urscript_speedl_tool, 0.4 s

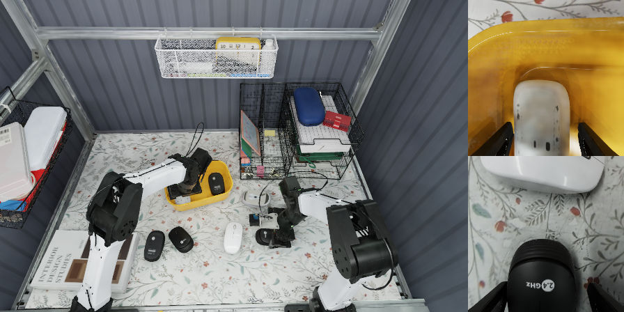R 132 866 371, -37 93 -2, -3 1 100, 78. L -185 859 531, -29 91 28, 92 18 36, 67. Camera 886, 1 77 63, 100 -1 0

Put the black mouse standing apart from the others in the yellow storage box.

speedl(in_tool([0.028, -0.003, -0.067, 0.01, -0.01, 0.01]), a=5) # right
rq_move(203) # right
speedl(in_tool([-0.052, -0.039, -0.195, 0.00, -0.04, -0.29]), a=5) # left
rq_move(10) # left
